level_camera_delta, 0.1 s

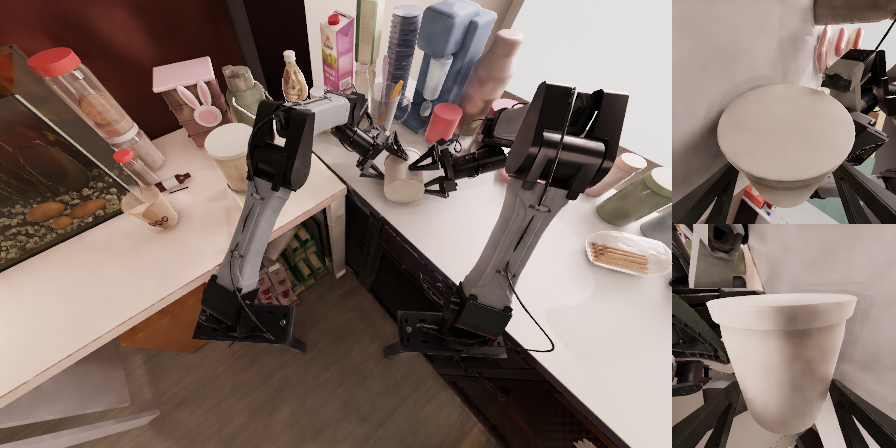R 206 494 437, -88 46 8, 46 89 -6, 92. L 145 493 481, 81 48 -33, 49 -87 -6, 92. Camera 563, -2 86 52, 100 3 0

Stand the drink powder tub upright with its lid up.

R489477498505498500490 L517474494501503494490
